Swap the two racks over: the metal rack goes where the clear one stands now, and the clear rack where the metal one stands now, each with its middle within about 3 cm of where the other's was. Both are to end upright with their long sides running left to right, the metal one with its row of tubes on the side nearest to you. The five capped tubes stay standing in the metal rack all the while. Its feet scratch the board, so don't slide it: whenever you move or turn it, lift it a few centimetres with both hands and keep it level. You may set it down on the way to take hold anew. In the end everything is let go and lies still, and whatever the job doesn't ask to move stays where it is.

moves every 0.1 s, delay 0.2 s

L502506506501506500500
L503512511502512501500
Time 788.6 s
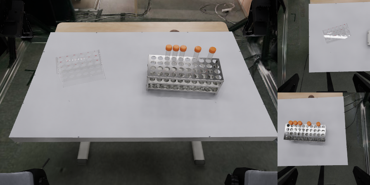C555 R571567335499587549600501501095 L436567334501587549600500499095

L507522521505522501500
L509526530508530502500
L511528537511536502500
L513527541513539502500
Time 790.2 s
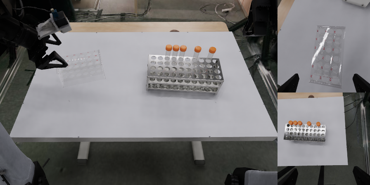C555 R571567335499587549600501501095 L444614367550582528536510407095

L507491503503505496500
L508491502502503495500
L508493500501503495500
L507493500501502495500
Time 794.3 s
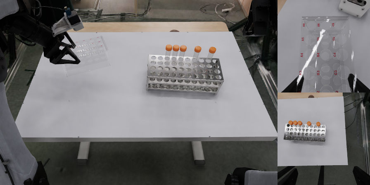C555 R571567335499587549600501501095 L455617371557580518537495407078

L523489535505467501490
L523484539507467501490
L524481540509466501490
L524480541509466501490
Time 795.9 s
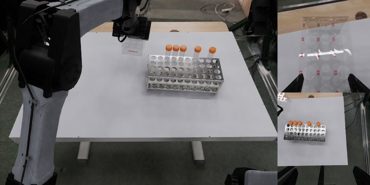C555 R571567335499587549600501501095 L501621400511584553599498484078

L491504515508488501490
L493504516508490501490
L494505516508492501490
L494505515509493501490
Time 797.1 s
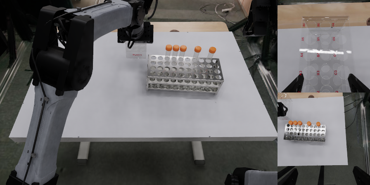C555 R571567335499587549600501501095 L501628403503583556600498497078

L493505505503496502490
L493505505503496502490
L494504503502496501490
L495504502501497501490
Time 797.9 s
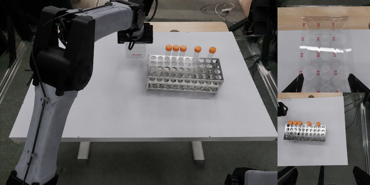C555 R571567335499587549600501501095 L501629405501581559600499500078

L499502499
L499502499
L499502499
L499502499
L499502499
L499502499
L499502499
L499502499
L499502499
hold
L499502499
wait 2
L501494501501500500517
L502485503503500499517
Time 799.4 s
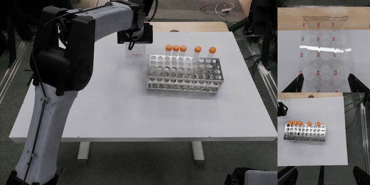C555 R571567335499587549600501501095 L500629405501580559600499500078

L503477504505500498514
L506464507509501495500
L507448509512501493500
L508433509515501492500
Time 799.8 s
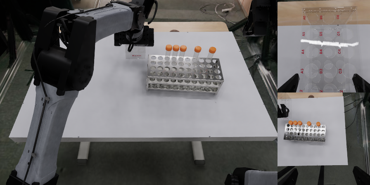C555 R571567335499587549600501501095 L499631403498583556600502501094

L508423510517501491500
R500500500500500500495 L508426510516501491495
R503507504501501504495 L508426503516501486495
R505514508502501508500 L508428496515501480500
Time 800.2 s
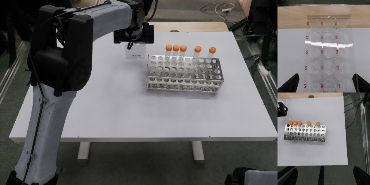C555 R571567335499587549600501501094 L499626403499581559600500501093

R509524515504502514494 L509436489513501474494
R509527521507502519495 L512439489513501468495
R504516520508500515494 L514445497513502472494
R503515524510499516494 L516451497512502471494
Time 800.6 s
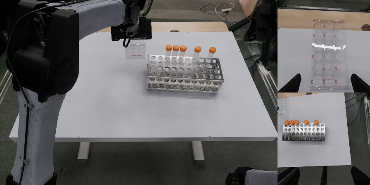C555 R574574336494588547599509496087 L498619398506579561600491502086

R504517527512499518494 L518454495512503470494
R503518523509499516494 L516455495511503473494
R506521525509500518494 L516452494512503471494
R505519528511500519494 L517450494514503469494
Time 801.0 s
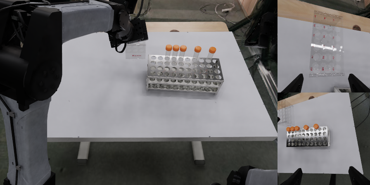C555 R577583340482584551596526492079 L498619392519578560596473505078

R503515523510499517494 L516453494513503473494
R506519524509501518494 L516455493513503472494
R506519526511501520494 L517456492514503469494
R505515522509501517494 L515457492513503473494
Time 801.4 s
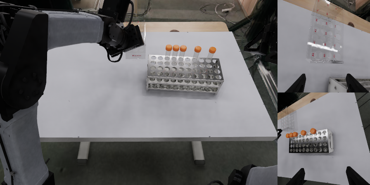C555 R580592346470578555591541490070 L498621386531574560590456508070

R506519522509501519494 L515458492514503471494
R506518525511501520494 L517457492515504469494
R505515520510501518494 L516457493515504473494
R502521520509501519494 L518459495515504472494
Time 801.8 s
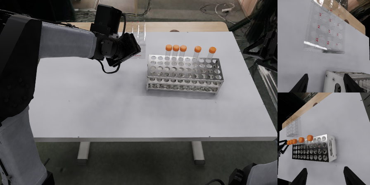C555 R583600351460569560582556490062 L498625379542568560580441511061

R498521520510501520494 L521459496516505470494
R497517518509500518494 L519459497516505473494
R494518515507500517494 L519460499515505474494
R492513513508500515494 L520458504516505476494
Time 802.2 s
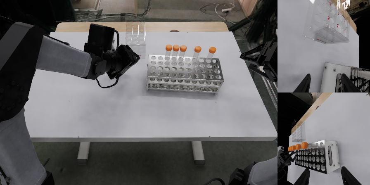C555 R584610356451559564570570489053 L499630373553560560567427513053

R490513511507500514494 L519464503514505478494
R490513510506499513494 L517472501512505480494
R493508509506499511494 L515471502512505483494
R493504508506498509494 L514469503513505485494
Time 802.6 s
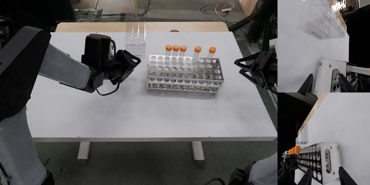C555 R583618358445551567560579489045 L502630371562549562555417511045

R491503506505498508494 L514466504513506487494
R490503504504498507495 L513467504513506488500
R489504503503498507500 L512469502512506489500
R490504503503498507500 L511471501511505489500
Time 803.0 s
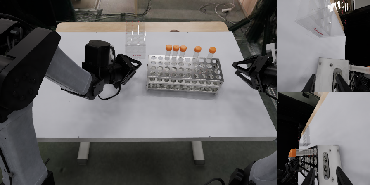C555 R582621360443545569555583491037 L503631370565544562548413510037

R491504503503498507500 L511472501510505489500
R491504502503497506500 L511471502511505490500
R492501502503497505500 L510470502511505491500
R493499501503497504500 L510469502511505493500
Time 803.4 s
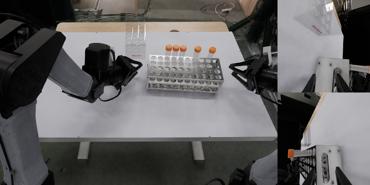C555 R580623360442542569552585491036 L504632370567540562544411510036

R494498501502497503500 L509468502511505493500
R493499500501497503500 L509469502511505494500
R493499500501497503500 L509469502511505494500
R494499500501498503500 L508472502510504494500
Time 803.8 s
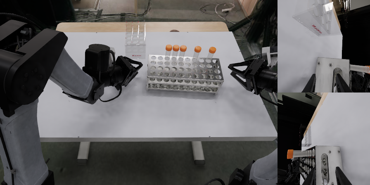C555 R580624361441541570551586492036 L505632370568539562543410509036

R495499499501498503500 L506475502508503495500
R497499499 L504480502507502497500
R498500499 L502485501505501498500
L500489501503500499500
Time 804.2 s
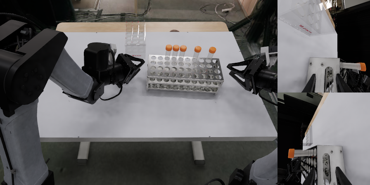C555 R579623361439540569549587494036 L507628370572533561539408503036

L500495501
hold
L499503500
L499503500
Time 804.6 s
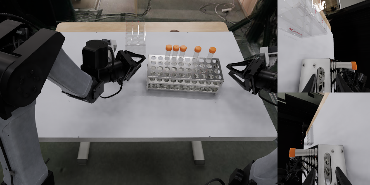C555 R578623361438539569548587494036 L507624371573529562538407499036

L499503500
L499503500
L499503500
L499503500
L499503500
L499503500
L499503500
L499502500
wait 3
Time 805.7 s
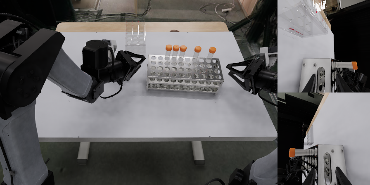C555 R578623361438539569548587494036 L507625371573529562538407499036

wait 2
R495500501500499501500 L505500498
R491499502499498501500 L510500495500501500500
R485499503498497502500 L515500493499502499500
R484498503498496503500 L517500491
R488498502498498503500 L514499493
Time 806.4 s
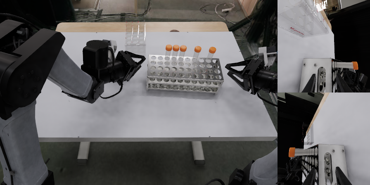C555 R577623361437538568548588495036 L508625370573530562538408500036

R491499502498498502500 L511500495
R492500502 L510499497500500500500
R491500502498498501500 L510499497
R493500502 L509499497
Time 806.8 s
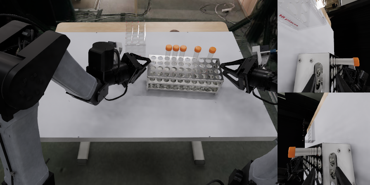C555 R573623361435538565547588495036 L512625368574530560538407500036

R493501502 L509499497
R493501502498499500500 L509499497
R492501502 L509499497
R495501502 L507499498
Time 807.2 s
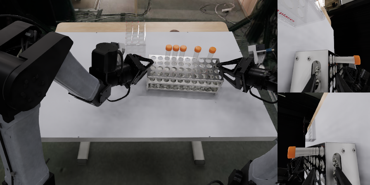C555 R570623362433538563546588496036 L514625367574531559538408499036

R499501501 L504499500
R502501501 L503498501
R502501501 L503498500
R502501501 L503498500
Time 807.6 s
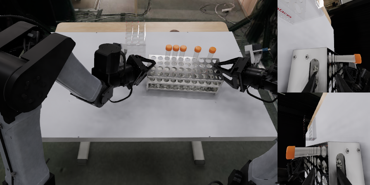C555 R568623362432539562546589496036 L515625366574531559539408500036

R502500501 L503498500
L503498500
L502498500
L502498500
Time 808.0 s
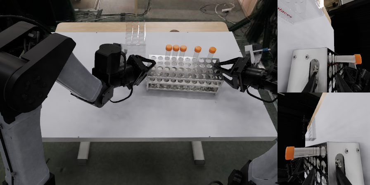C555 R568624362432539562546588495036 L516626366574531560539408500036

L502498500
L501498501
hold
hold
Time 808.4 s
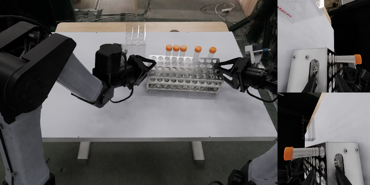C555 R569624362433540562547588494036 L516625366574531560538408500036

hold
hold
hold
hold
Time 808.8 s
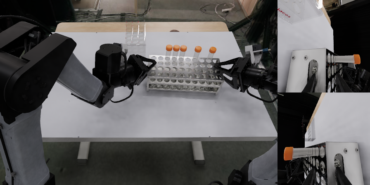C555 R569624362433540562547588494036 L516625366574530560538408500036

R500498500500499500495 L500500501500500501495
R500498500500499500495 L500499501500500501495
R500497500500499500494 L500499501500500501494
R500496501501499500494 L500498501500500501494
R501495502501500500494 L500498500500500501494
R501494502501500499494 L500498500500500501494
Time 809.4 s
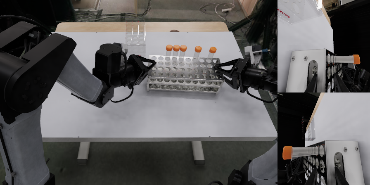C555 R568624362432540562546588493028 L516625366574530560538408500029

R501486502501500500494 L500488500500500500494
R501476502502499500494 L500479500501500500494
R499461500502501500495 L498462500501502500494
R497450498502502500495 L496446502502503499494
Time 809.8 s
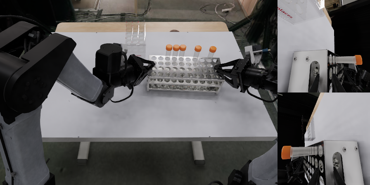C555 R569623361433541561546588492023 L516625366573532560539408501021

R488459489503508499507 L489455502502510499495
R479475480502513499500 L482471503502515500495
R471497473499518500500 L476492502500519501507
R468506473499519500500 L475500502500521501500
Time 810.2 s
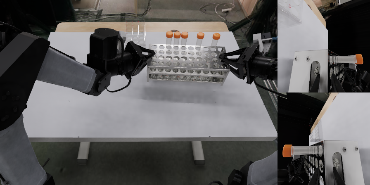C555 R567610359436539566546588493022 L514613367577530557537407498020

R479503487501514500500 L484496504503515501500
R480501488502515499500 L487494506504515500500
R478502486502516499500 L486494505505516500500
R483503487502515499500 L489496503504515499500
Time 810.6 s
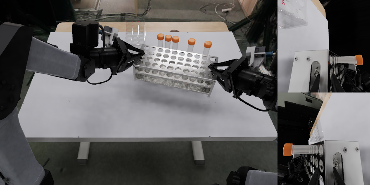C555 R557610350447541574544588483022 L507613367585532542537407495020

R482504486501515500500 L490497501503516499500
R480506485500516500500 L489497501503516499500
R477507482500518500500 L487499499502518499500
R478507481500518500500 L488500497501518499500
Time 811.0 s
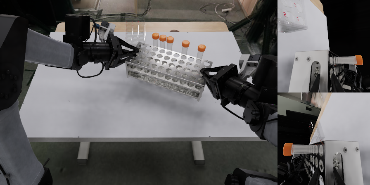C555 R550610345458540581542588478022 L502613369590530531535407489020

R481510483498517500500 L490502494500517499500
R485512484497517499500 L491505491498517499500
R488513486497517499500 L492506488497516499500
R491512487498517499500 L493506486496515499500
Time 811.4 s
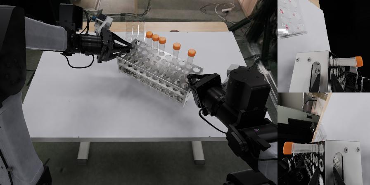C555 R539609338469538587539589475022 L497612372594530519533408480020

R494511488498517499500 L494505485496514498500
R495509489499517498500 L494504484495513498500
R496507491500517499500 L494504484495513497500
R495504492500517499500 L492503484495512497500
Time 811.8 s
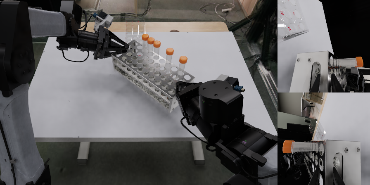C555 R532611333478539589537588470022 L495613373595531507532409475019

R495508493501517498500 L492508484495512496500
R496512494502517498500 L491512484495511496500
R502511497502515498500 L494511484495508496500
R508513500503513498500 L496512485495505496500
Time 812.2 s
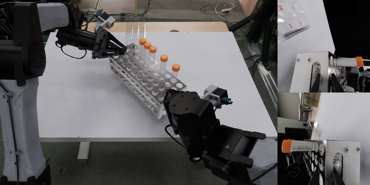C555 R525614329485541590533588465022 L493616373595532496530409471019

R512513503503511497500 L498509486495503496500
R514513504504510497500 L500509488496502497500
R517513504504510497500 L501510488494502497500
R518511503504510497500 L503510488494502497500
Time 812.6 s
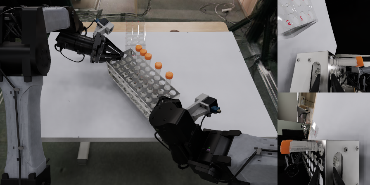C555 R521619327488543589533587463022 L491621372595532492528409469019

R518510503504509497500 L503511487493501497500
R518510503504509497500 L503511487492501497500
R517510503504509497500 L503512487492501497500
R517509503504509496500 L503512488492501497500
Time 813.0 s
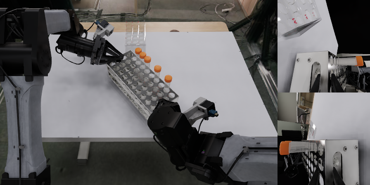C555 R521623327489543590532587463022 L491623372595532492527410467019

R517508503503508496500 L502511488491501497500
R517506501503508496500 L503509487491501497500
R516506501502507496500 L503507487492501497500
R516505501502507496500 L503505487492501497500
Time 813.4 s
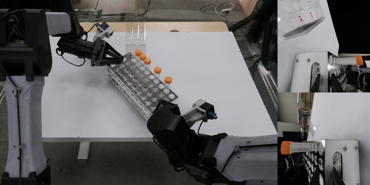C555 R522624328490541591531588464022 L491625372595532492527410467019

R516505500501506496500 L503505487492501498500
R515505500501506496500 L503505487492501498500
R515505500501506496500 L503505487492501498500
R514505500501506496500 L503505488492501498500
